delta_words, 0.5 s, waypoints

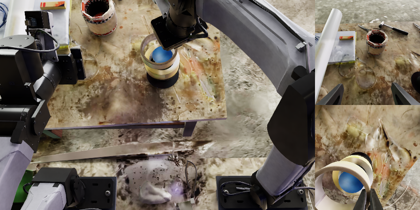R 21 559 354, -11 97 22, 89 -1 46, 7. L -229 527 310, 0 55 83, 100 1 0, 77. Camera 711, -3 95 32, 100 3 0

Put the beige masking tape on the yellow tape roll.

R right 3 down 27 away 2 tipnear 2 tipright 1 close 7 L right 0 open 1
